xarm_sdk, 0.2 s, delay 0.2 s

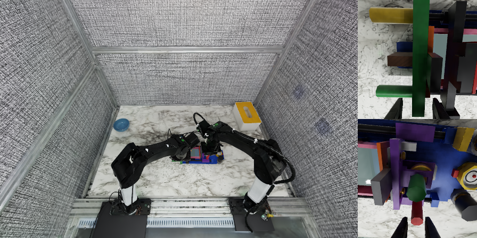R 255 -114 98, -1 1 -100, 5 -100 -1, 20. L 247 45 76, 23 0 -97, 0 -100 0, 33. Camera -138 52 897, 64 0 -77, 0 -100 -1
right.set_servo_cartesian([255.3, -114.4, 97.9, -179.3, 0.6, 2.8])
right.set_gripper_position(186)
left.set_servo_cartesian([247.0, 44.8, 75.6, 180.0, -13.5, 0.0])
left.set_gripper_position(300)

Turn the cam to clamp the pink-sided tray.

right.set_servo_cartesian([253.8, -116.3, 83.6, -179.7, 0.6, 2.9])
right.set_gripper_position(188)
left.set_servo_cartesian([248.2, 44.4, 68.0, 180.8, -13.0, -1.2])
left.set_gripper_position(307)
